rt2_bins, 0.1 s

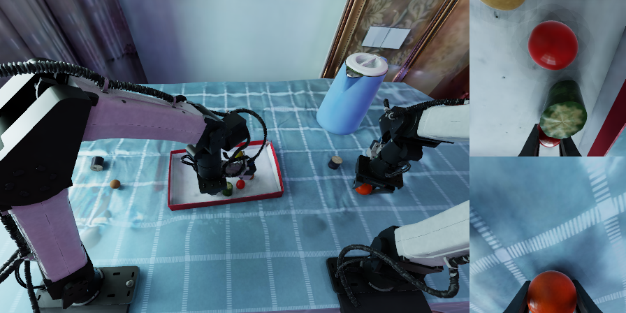R 212 -370 18, -1 1 -100, -42 -91 0, 41. L 223 51 19, 0 0 -100, -98 -17 0, 19. Camera -73 9 551, 61 -3 -80, -4 -100 1

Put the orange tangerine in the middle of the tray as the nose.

0 128 128 128 128 128 128 158 128 128 128 128 128 128 208
